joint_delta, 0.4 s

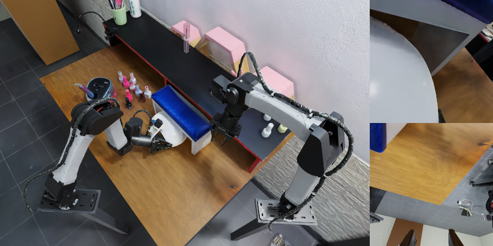R joints 43 103 93 -83 -21 67, 194 -137 279, -28 24 -93, -43 -90 -10, 35. L joints -35 140 45 66 48 -10, 277 53 68, 5 -95 -32, -84 -21 50, 12. Camera -174 -31 965, 54 2 -84, 5 -100 1

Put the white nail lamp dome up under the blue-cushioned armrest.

R500500500500500500501 L484552571464476484488
